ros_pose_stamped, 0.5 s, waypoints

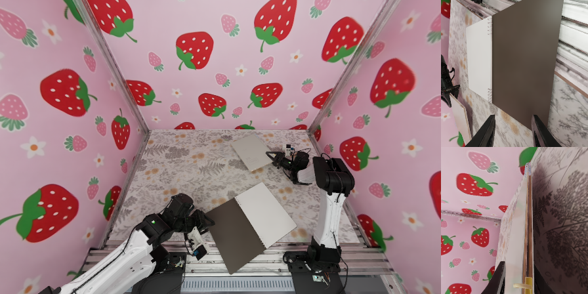R 511 -221 47, 66 74 -13, 10 -25 -96, 25. L 112 113 99, 9 -70 -71, -39 63 -67, 41. Camera -51 64 799, 64 0 -77, -1 -100 0
right_pose: {position: {x: 0.5109, y: -0.2213, z: 0.0467}, orientation: {x: -0.729, y: 0.178, z: -0.307, w: 0.585}}
right_gripper: {position: 0.0248}
left_pose: {position: {x: 0.1116, y: 0.1127, z: 0.0987}, orientation: {x: 0.201, y: -0.902, z: 0.380, w: 0.036}}
left_gripper: {position: 0.0407}

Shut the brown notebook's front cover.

right_pose: {position: {x: 0.5110, y: -0.2210, z: 0.0475}, orientation: {x: -0.729, y: 0.182, z: -0.310, w: 0.583}}
right_gripper: {position: 0.0000}
left_pose: {position: {x: 0.0974, y: 0.1164, z: 0.0597}, orientation: {x: 0.187, y: -0.917, z: 0.346, w: 0.070}}
left_gripper: {position: 0.0400}
